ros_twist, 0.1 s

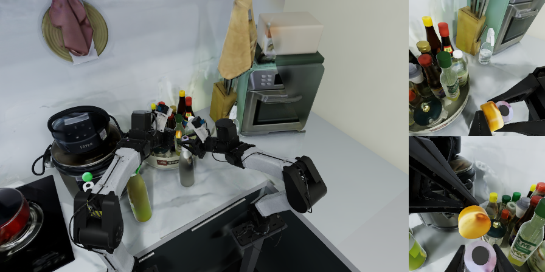R 327 -93 251, 72 66 -21, 67 -74 -1, 31. L 345 -59 291, 45 -78 -45, -83 -55 12, 0. Camera -370 167 973, 65 -32 -68, -44 -90 0

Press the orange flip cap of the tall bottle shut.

right_twist: {linear: {x: 0.000, y: 0.000, z: 0.000}, angular: {x: 0.00, y: 0.00, z: 0.00}}
right_gripper: {position: 0.000}
left_twist: {linear: {x: -0.018, y: -0.025, z: 0.016}, angular: {x: 0.00, y: 0.00, z: 0.00}}
left_gripper: {position: 0.000}
